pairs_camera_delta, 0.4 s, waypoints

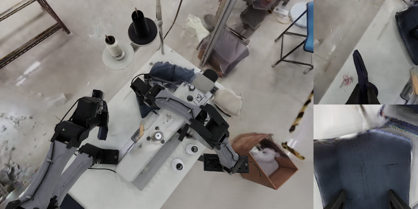R -40 -39 907, -10 -5 99, 98 -14 10, 62. L -240 36 773, 8 -22 97, 99 13 -5, 12. Camera 890, -2 -25 -97

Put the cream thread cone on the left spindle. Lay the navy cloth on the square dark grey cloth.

R: position x=+23 y=-5 z=-22 rotation rx=-1.2 ry=+3.3 rz=-0.4 grip=-1 | L: position x=+0 y=+0 z=+0 grip=-7
